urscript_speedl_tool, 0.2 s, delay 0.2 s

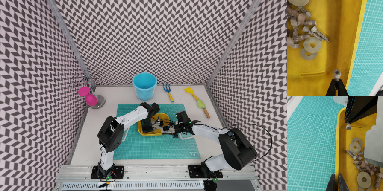R 128 820 313, -79 62 -3, -15 -15 98, 7. L 9 808 324, 1 99 -15, 14 -15 -98, 5. Camera 882, -1 78 63, 100 2 0

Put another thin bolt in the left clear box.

speedl(in_tool([0.000, 0.000, 0.000, 0.00, 0.00, 0.00]), a=5) # right
rq_move(248) # right
speedl(in_tool([-0.149, -0.029, -0.035, 0.09, 0.09, -0.01]), a=5) # left
rq_move(255) # left
